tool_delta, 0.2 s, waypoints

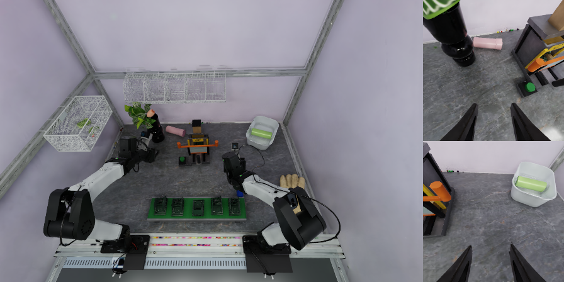R 103 754 493, 9 54 84, 100 -6 -6, 48. L -319 733 538, 27 62 73, 95 -5 -30, 49. Camera 884, -1 77 63, 100 2 0

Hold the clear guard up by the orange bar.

R496431483501485499495 L512554509477475525494
